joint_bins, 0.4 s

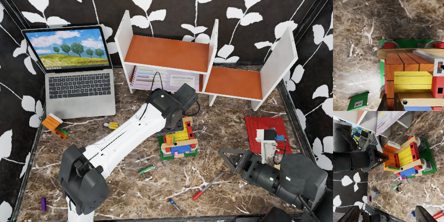R joints 39 34 46 -39 -4 63, 183 -139 270, 64 60 -47, -3 -60 -80, 72. L joints -45 117 108 -72 -12 -51, 329 29 152, 26 3 -96, 12 -99 0, 7. Camera 22 40 818, 49 -2 -87, -3 -100 1

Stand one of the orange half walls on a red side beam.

128 128 128 128 128 128 195 128 128 125 131 128 128 0
